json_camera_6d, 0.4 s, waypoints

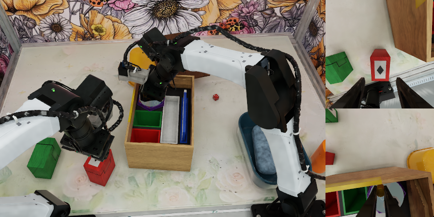R -55 -37 916, -44 44 78, 19 -80 56, 15. L -176 109 773, 6 48 87, 94 27 -21, 63. Camera 813, 0 -61 -79
{"right": {"position": [-0.055, -0.037, 0.916], "rotation": [-0.877, -0.398, -0.269, 0.193, -0.804, 0.562], "gripper": 0.015}, "left": {"position": [-0.176, 0.109, 0.773], "rotation": [0.335, -0.833, 0.440, 0.941, 0.268, -0.208], "gripper": 0.063}}

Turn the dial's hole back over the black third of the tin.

{"right": {"position": [-0.035, -0.024, 0.911], "rotation": [-0.890, -0.401, -0.218, 0.202, -0.773, 0.601], "gripper": 0.000}, "left": {"position": [-0.175, 0.109, 0.774], "rotation": [0.337, -0.833, 0.438, 0.940, 0.269, -0.211], "gripper": 0.064}}
